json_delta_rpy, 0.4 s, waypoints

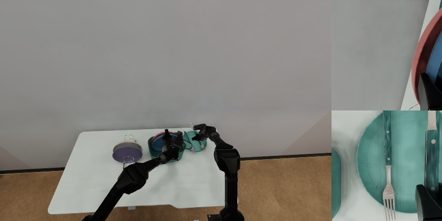R 525 -289 111, 34 8 -94, 23 -97 0, 12. L 506 -42 203, 86 15 -48, -47 -10 -88, 3. Camera -90 2 1056, 70 -5 -72, -5 -100 2

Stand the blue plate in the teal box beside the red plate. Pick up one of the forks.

{"right": {"position": {"x": -0.3, "y": 0.1, "z": -0.1}, "rotation": {"roll": 0.0, "pitch": 0.1, "yaw": 0.0}, "grip": 0.06}, "left": {"position": {"x": 0.6, "y": 1.4, "z": -2.4}, "rotation": {"roll": 0.0, "pitch": 0.1, "yaw": 0.1}, "grip": 0.01}}
